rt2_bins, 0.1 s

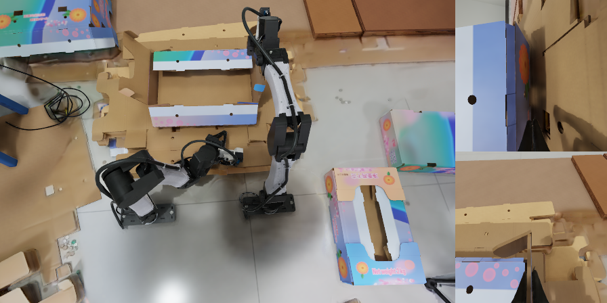R 558 -222 289, 84 -2 -55, -3 -100 -1, 3. L 266 -76 123, 81 -52 -26, -28 3 -96, 0. Camera -151 -29 1017, 36 -6 -93, -8 -100 3

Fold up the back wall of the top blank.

0 128 128 128 128 128 128 255 128 128 128 128 128 128 255
